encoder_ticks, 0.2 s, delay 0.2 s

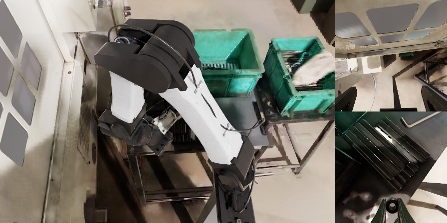R joints -27 127 45 -22 33 114, 152 -377 46, -43 -39 -81, -68 73 1, 17. L joints 12 76 98 -84 6 11, 272 232 471, 49 -1 -87, -1 -100 0, 92. Camera 157 5 776, -1 -54 -84, -100 0 1
1737,3497,2559,1799,2426,3348,17,2181,2908,3161,1095,2120,2171,92

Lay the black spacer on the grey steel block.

1767,3457,2605,1791,2616,3242,4,2181,2908,3161,1095,2120,2171,92
